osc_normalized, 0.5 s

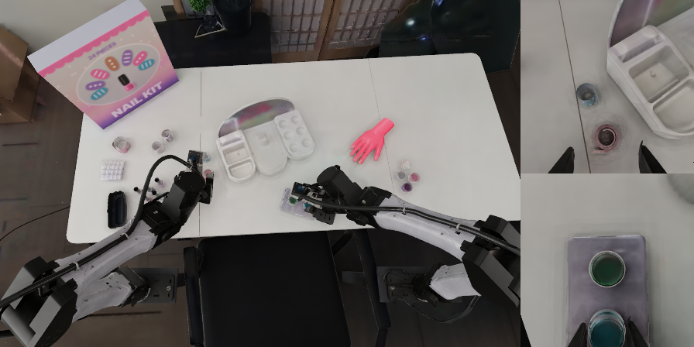R 230 -91 29, 15 46 -87, 95 -32 0, 29. L 311 219 84, 74 -17 -65, -22 -97 -1, 47. Camera 51 46 898, 31 1 -95, 0 -100 -1

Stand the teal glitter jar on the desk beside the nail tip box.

[-0.003, -0.195, 0.173, 0.040, -0.034, 0.006, 0.44, 0.000, 0.000, 0.000, 0.000, 0.000, 0.000, -0.04]
